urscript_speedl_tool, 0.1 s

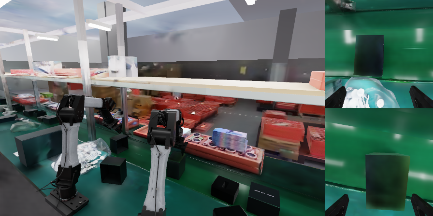R 70 462 856, 6 96 27, 91 6 -41, 95. L -327 417 1072, 19 87 45, 83 10 -54, 95. Camera 593, 0 24 97, 100 0 0

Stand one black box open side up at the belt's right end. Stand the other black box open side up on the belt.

speedl(in_tool([-0.001, -0.017, 0.000, 0.05, 0.00, -0.06]), a=5) # right
rq_move(0) # right
speedl(in_tool([0.031, -0.041, 0.088, -0.13, -0.33, 0.00]), a=5) # left
rq_move(0) # left
